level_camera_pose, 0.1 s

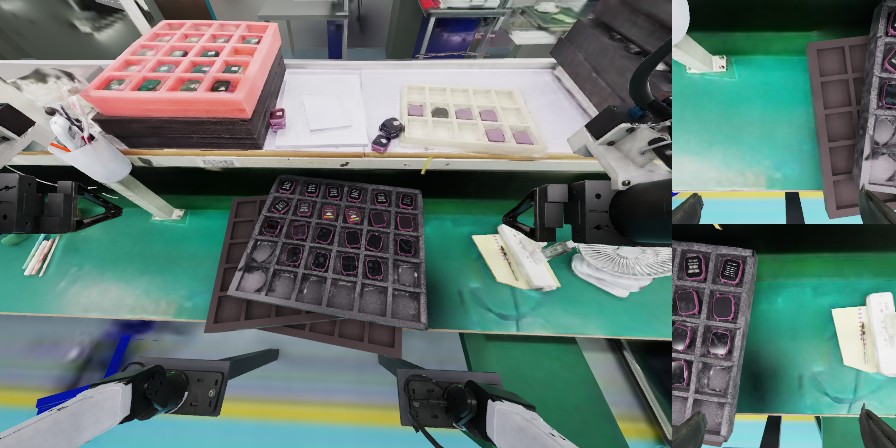R 295 250 142, 1 89 45, 100 0 -3, 92. L -390 249 163, 3 89 45, 100 -2 -3, 92. Camera 567, -1 88 48, 100 1 0
R574562286501589545600500497092 L402562291503589545600498497092

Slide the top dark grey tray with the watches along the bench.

R573564285499589545600503497052 L404564291506589544600495496052
